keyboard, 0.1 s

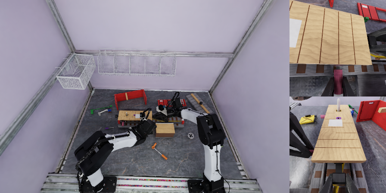R 86 785 463, -92 38 1, 1 0 100, 20. L 23 793 395, 19 68 71, 97 -26 -1, 13. Camera 859, 1 77 64, 100 -1 0

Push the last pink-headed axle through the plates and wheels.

R> x20 L> x13
